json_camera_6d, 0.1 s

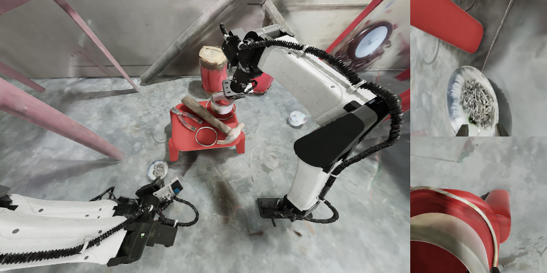R 117 -168 500, -1 16 99, 98 -17 4, 13. L -188 184 477, -4 -39 92, 43 82 37, 21. Camera 564, -1 -47 -88
{"right": {"position": [0.117, -0.168, 0.500], "rotation": [-0.173, -0.973, 0.153, 0.985, -0.168, 0.041], "gripper": 0.013}, "left": {"position": [-0.188, 0.184, 0.477], "rotation": [0.904, -0.406, -0.133, 0.425, 0.824, 0.374], "gripper": 0.021}}

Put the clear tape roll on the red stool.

{"right": {"position": [0.112, -0.169, 0.511], "rotation": [-0.161, -0.980, 0.119, 0.987, -0.157, 0.045], "gripper": 0.000}, "left": {"position": [-0.185, 0.187, 0.497], "rotation": [0.847, -0.507, -0.157, 0.529, 0.780, 0.335], "gripper": 0.020}}
